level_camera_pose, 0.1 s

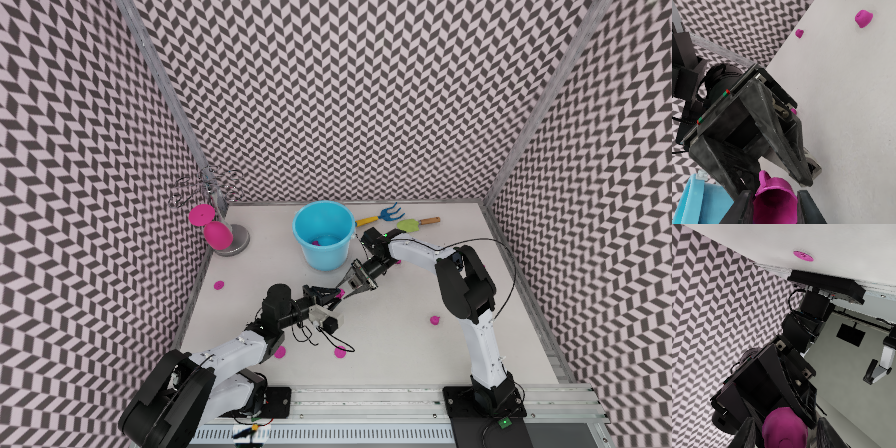R 5 743 361, -81 21 -54, 58 34 -74, 36. L -13 732 341, 86 22 45, 5 86 -51, 25. Camera 887, -2 77 64, 100 2 0
R501686340419521446558534426036 L497683335586522545505586449025

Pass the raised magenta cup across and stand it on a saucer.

R502686341419521446558535426037 L497683335586522545505586449019
